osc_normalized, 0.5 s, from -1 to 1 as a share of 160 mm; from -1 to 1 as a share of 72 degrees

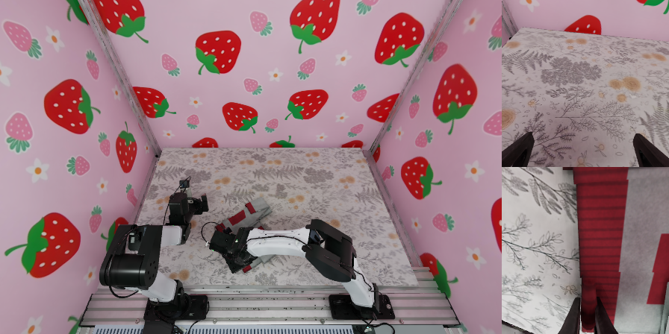R 148 97 17, 12 8 -99, 52 -85 -1, 11. L 388 296 89, 88 -1 -47, 3 -100 8, 94. Camera -127 52 896, 64 0 -77, 0 -100 -1

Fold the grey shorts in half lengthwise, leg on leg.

[0.001, 0.000, 0.002, 0.000, 0.000, 0.000, 1.00, 0.000, 0.000, 0.000, 0.000, 0.000, 0.000, -1.00]
